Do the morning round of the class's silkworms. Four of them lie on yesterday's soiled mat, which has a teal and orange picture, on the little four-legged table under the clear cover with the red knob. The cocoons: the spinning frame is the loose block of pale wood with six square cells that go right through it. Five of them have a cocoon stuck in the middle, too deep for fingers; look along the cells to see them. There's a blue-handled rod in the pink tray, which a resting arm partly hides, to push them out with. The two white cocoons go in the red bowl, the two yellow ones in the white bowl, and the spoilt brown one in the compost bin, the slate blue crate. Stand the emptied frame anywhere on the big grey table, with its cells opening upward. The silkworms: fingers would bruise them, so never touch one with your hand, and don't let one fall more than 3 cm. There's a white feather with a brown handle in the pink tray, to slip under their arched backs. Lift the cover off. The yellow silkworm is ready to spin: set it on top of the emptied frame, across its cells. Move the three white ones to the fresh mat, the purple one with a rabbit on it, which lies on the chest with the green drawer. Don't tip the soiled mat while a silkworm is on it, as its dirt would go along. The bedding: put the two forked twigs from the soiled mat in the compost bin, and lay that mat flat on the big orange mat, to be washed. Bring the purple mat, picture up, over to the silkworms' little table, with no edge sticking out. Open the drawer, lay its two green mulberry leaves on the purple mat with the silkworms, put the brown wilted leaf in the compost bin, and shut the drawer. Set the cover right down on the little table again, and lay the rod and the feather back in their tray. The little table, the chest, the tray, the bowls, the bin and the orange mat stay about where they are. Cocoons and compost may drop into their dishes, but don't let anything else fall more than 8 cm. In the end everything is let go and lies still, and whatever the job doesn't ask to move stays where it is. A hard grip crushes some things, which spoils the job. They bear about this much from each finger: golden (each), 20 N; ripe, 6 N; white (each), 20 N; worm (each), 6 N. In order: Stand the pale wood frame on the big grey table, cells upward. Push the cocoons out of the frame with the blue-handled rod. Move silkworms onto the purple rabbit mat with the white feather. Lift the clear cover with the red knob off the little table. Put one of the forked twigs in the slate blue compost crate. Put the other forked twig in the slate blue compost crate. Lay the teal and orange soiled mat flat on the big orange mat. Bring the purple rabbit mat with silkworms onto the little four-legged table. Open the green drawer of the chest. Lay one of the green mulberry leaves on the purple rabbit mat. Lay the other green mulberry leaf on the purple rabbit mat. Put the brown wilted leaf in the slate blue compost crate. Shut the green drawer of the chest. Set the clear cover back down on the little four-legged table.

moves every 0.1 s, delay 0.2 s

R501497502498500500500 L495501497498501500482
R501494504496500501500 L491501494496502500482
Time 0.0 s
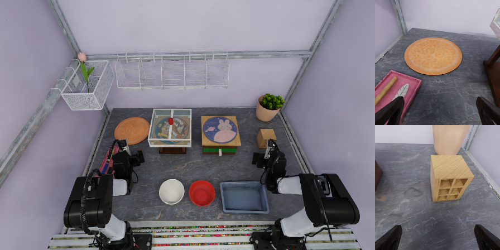C550 R594706376520544588598490483093 L423701377488536593599492515093

R503488508492499502500 L480502485492505501490
R504479513491498502500 L473500479489509502500
R506477514488498502500 L470502475486512502500
R505483511484498503500 L474506474484515502500
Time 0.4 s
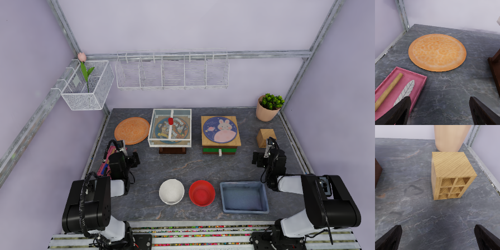C550 R595703378518549585598491484093 L416701374488541590598493516076

R504490508480498503500 L479508475482517502500
R505492506478497503500 L481509473482518501500
R506494506476497503500 L482509472482519501500
R507500506474497504500 L481508471483519500500
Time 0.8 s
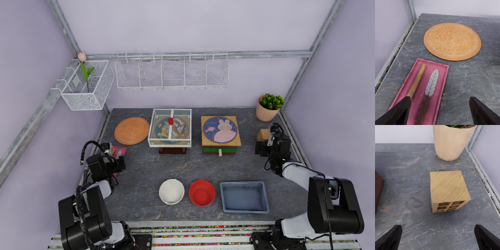C550 R596695384516558580599492487093 L403702366494554584599497510076

R506505506471497504500 L488508475485517500500
R506508505471496505500 L493510478486516498500
R506509505471496505500 L504511484490513497500
R507511503471496505500 L507507490494509497500
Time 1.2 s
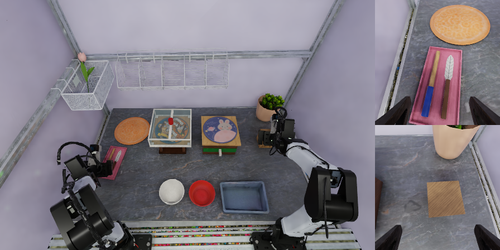C550 R599691392512574567599492490093 L394702360501565576600500499076

R506513502472497505500 L510504494497507498500
R505514500473497505500 L507501498499505498500
R502513493479497504500 L505499499500503498500
R502512492481497503500 L504498500500503498500
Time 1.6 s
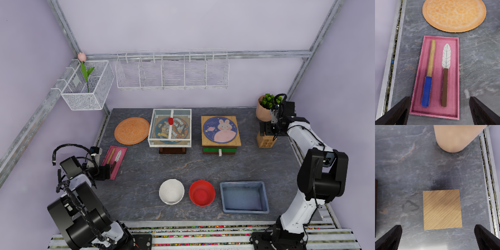C550 R602691399508587549600495494093 L395704357506569572600498493076

R502509491483498503500 L502498500
R504506498485498503500 L500498501
R503506495488499502500
R503507493488499502500
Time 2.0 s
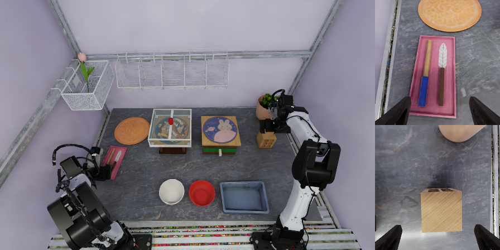C550 R603693401505593537600496497093 L396703357509569572600497491076

R502506494487499502500
R503505499488499503500
R503506497489499503500
R502507491489499503500
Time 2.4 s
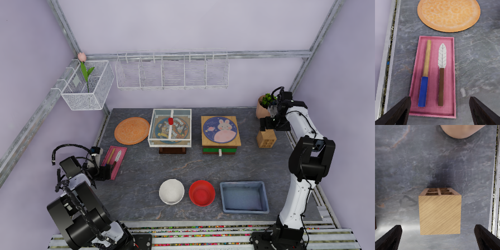C550 R603693403504595531600497497093 L396704357509569572599496490076

R501506489491499502500
R501504490493499501500
R500503491494499501500
R501502493496499501500
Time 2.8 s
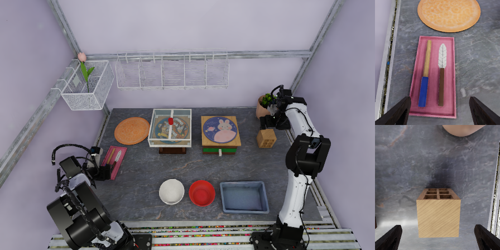C550 R604694402502597525600498498093 L396704357509569572599496490076

R501503494496500501500
R501503495497500501500
R501503497
hold
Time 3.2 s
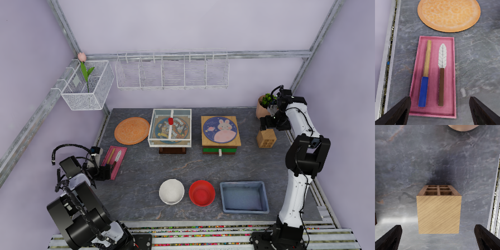C550 R604695401502597522600498499093 L396704357509569572599496490076

hold
hold
hold
hold
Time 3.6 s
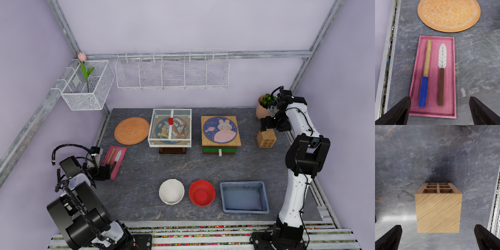C550 R604695400501598521600499499093 L396704357509569572599496490076

hold
R500504501499500500500 L497502503502500500460
R500508502497500500500 L495505506503501500460
R500516504494500500500 L489512514506503500478
R500524503492501500500 L486517520510505499500
R500527501490501500500 L484517524512506500500
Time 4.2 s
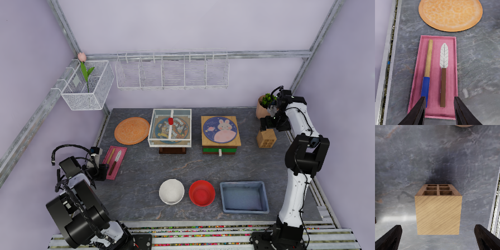C550 R604696402501598520600499499093 L394706358510568572599495491036

R499525497490501500500 L485511524514506502500
R499516497493501499500 L489501521513506503500
R498513495494501499500 L493498516511505504500
R498511496495501499500 L496500510508504504500
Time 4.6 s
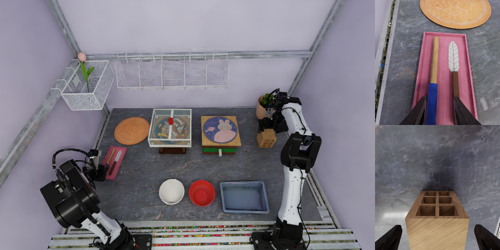C550 R605705404500599513600500499093 L390715363514563576599493488035

R499509498496501499500 L500501506505503503500
R499511497495501499500 L501505503503503502500
R499510497495501499500 L503507501502502501500
R499508496496501499500 L504510500
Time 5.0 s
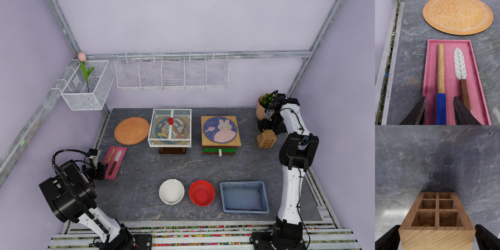C550 R605708404500599510600501499093 L388715366514559580599496486035

R499507495496501498500 L504509499
R499504495497501498500 L505510498501502500495
R499504495497501498500 L506512497501502499495
R499504495497501499500 L507513497
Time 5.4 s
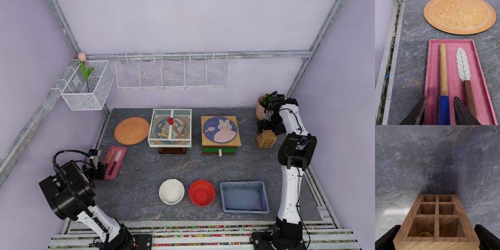C550 R605709404500600509600501499093 L387716367513558580599497486033

R499504495497501499500 L507511496
R499504495497501499500 L507507496
R499504496 L507505496
R500503497 L507505496
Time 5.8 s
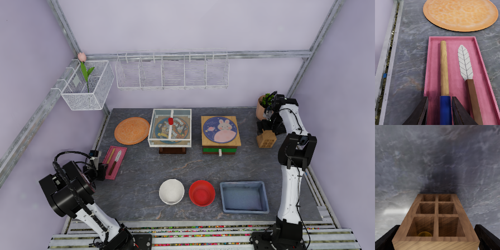C550 R605709404500600508600500498093 L387718367514558580599497485031

R499502498 L508506495
L508506495
L507505496
L503502498
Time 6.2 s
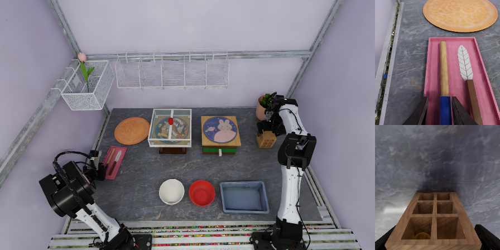C550 R605710403501600506600499497093 L388719366514558580599497485031

hold
hold
hold
hold
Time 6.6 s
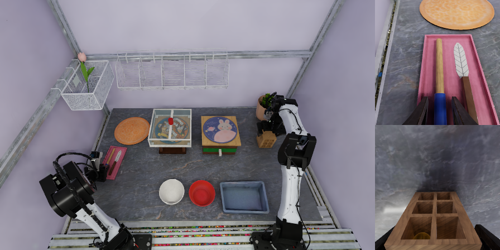C550 R605710403501600506600499497093 L389719366515557580599496484031

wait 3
R500500501500500500460 L501501500500500500470
R500500501500500500460 L500501500500500500470
R500500501500500500472 L500501500500500500488
R500500500500500500477 L500501500499500500488
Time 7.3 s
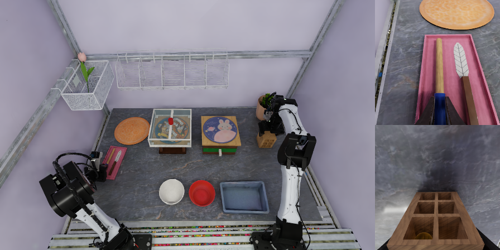C550 R605710403501600506600499497070 L389719366515557580599497484013

R500500500500500500477 L500501500499500500488
R500500500500500500477
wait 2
R500496499501500500490 L500495499
R500492497502500500490 L500489498
R500483494505500500490 L501473494
R500475491507500500490 L501457491
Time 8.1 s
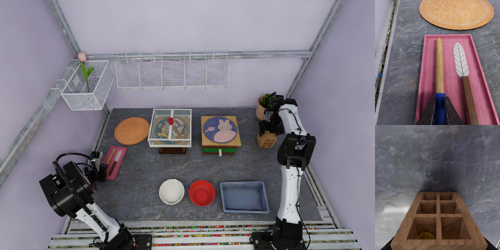C550 R605710403501600506600499497070 L389719366516558580599496483013

R500470486508499500490 L506447490502503505490
R501465488510498500490 L512445490504506508490
R502464495512498500490 L514461491502506506490
R502463494514496501490 L523470489502509508490
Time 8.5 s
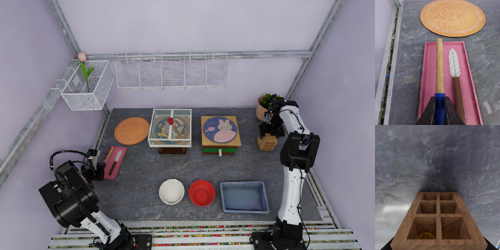C550 R604709397501600505600500498070 L390707363515558580598500482013

R501465490514495502490 L530474488502513510490
R501470488512495502490 L529476489503513511490
R503467486514495502490 L534475488504514513490
R503465483515494502490 L537476487504515513490
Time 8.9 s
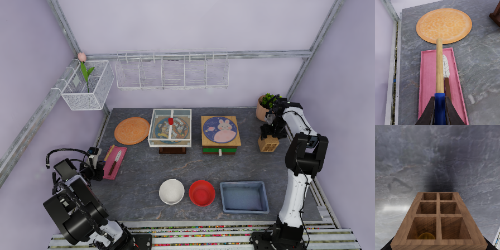C550 R602703391499600510600501501070 L396699359516558580596509474013

R502468484514495502490 L534479488503514511490
R501464481515494502490 L532477488503514513490
R500463478517492503490 L533478487503514513490
R500467477516492503490 L532480487502513512490
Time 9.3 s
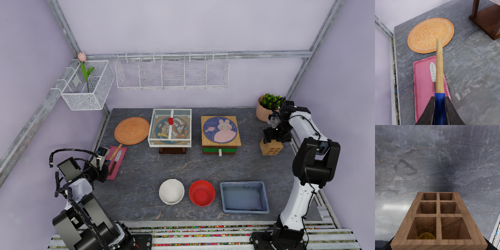C550 R602698384496599517600503506070 L405692356520557580590522462013

R498465475516491504490 L533479485502513513490
R494467477518489504490 L534480484502513514490
R493473481515490504490 L529483486502511513490
R487476482515487506490 L529480485502512514490
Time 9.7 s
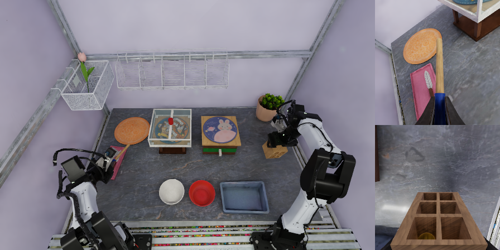C550 R602692373491597525599506513070 L415685353524557578580534450013

R483478484516485507490 L530479485502512515490
R483483485514486507490 L526480487502511513490
R478483485514484508490 L526474487504511515490
R474483488515482509490 L527473487504512516490
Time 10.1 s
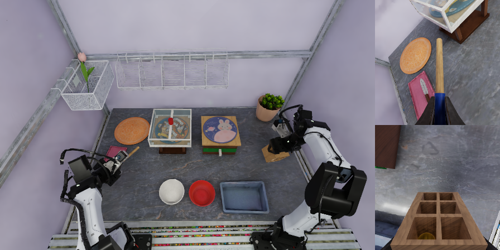C550 R597689365483594530597510524070 L426680349529558576566545440013

R476486490514484508490 L524477489503510514490
R474486488515483509490 L526476488504511515490
R471485487516481510490 L527477487504511516490
R475486490514484509490 L522479488504509514490
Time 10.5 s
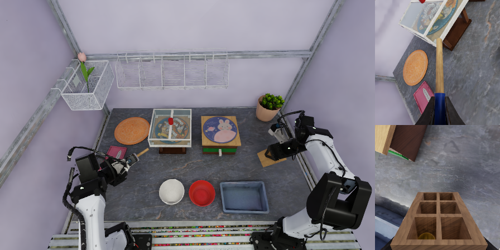C550 R591687360472590533591515538070 L434674346531560574551555434013

R472485488515482510490 L523476488505509515490
R469486486515480511490 L524477488505509516490
R472487487514483509490 L520479490505508513490
R469485485514482511490 L520479490506508514490
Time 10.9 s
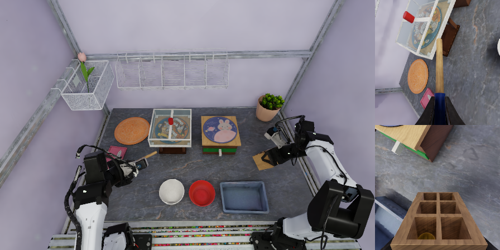C550 R584687355460585534583519553070 L445668342534562571532563429013

R465485482515480512490 L520479490506507516490
R459486477516476514490 L530476487508511518490
R456486474516474515490 L529474488509511518490
R455485474516474515490 L524477491509509518490
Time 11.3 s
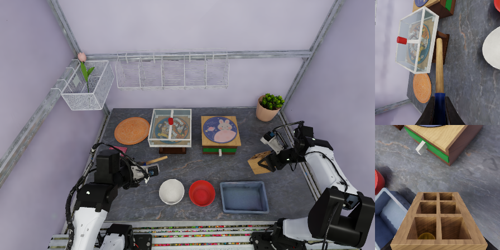C550 R577686350448579533572520567070 L457664338537565566509569428013

R455485473516474516490 L524479493508508518490
R455485472516474517490 L526481494508509519490
R456485471516475517490 L527481494509509519490
R457484471515475518490 L526481494510509518490
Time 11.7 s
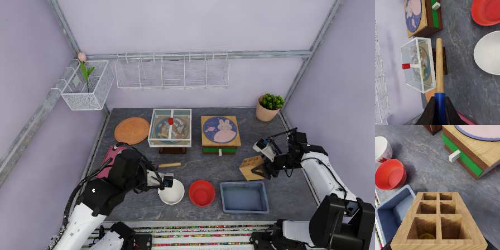C550 R566686342433570525551519584070 L470659333538569562481571432013

R457484470515475518490 L526481495511510517490
R458483470515476518490 L527480495511510517490
R458484469514476519490 L528480495511511517490
R459483470514476519490 L530480494510512517490
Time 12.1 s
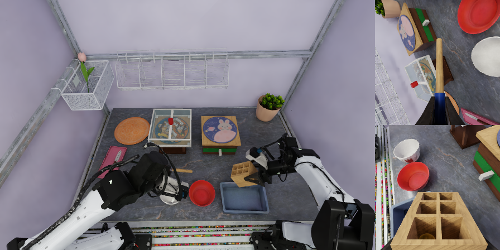C550 R554685334421560513527515595070 L483658329535573559455568442013

R460484472514477519490 L529481494510513516490
R467489477512481518490 L530479494510514516490
R474495481510485516490 L531480493510514516490
R484501489508492513490 L531482493509514516490
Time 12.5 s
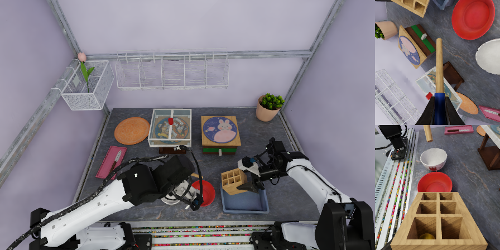C550 R543685326414551497501508600070 L497655326531576557433560456013

R490505494506495511490 L529485493508513515490
R494501497504498510490 L515487497507508510490
R494495498503498509490 L513489497506506508490
R494491498503499509490 L512491496506504506490
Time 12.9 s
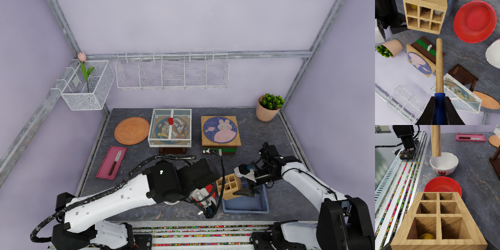C550 R541689323412547494495504600070 L509653323528578555419550471013

R495490497502499509490 L513490497505503504490
R495490496502499508490 L512494498504501502490
R495490495501499508490 L509494499504499500490
R496491495501499507490 L509493499504499499490
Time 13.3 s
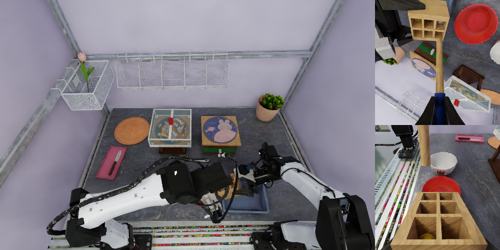C550 R540689324411546494494502600070 L514654322526579555414545476013

R497491497501499506490 L509492499504499498490
R498493498501499504490 L508491500503498497490
R499496499 L507490500503497496490
L508491500503497496490
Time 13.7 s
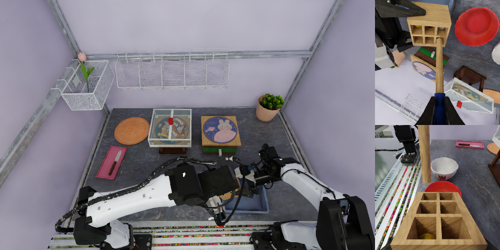C550 R539687323409541494493501600070 L517656321525580555412543478013

L508491500503497496490
L507491501503497496490
L504489501503496495490
L502488502503496495490
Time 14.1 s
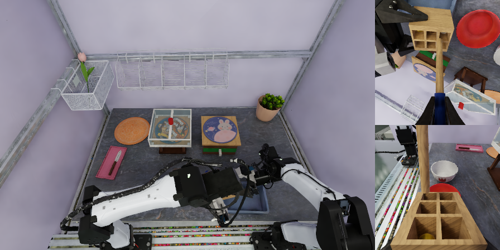C550 R539686323409540494493500600070 L519656320524580555412542478013

L501488502503496495490
L501488502503497495490
L501488502503497495490
L501489502503497496490
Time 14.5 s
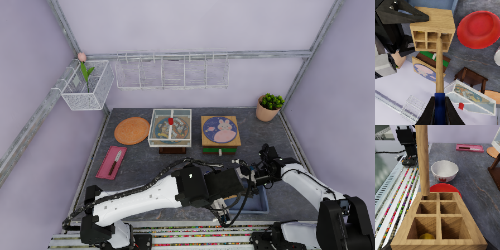C550 R539686323409540493493501600070 L520656320524579556412543477013

L501491501502498497490
L500494501501499498490
L499498500
hold
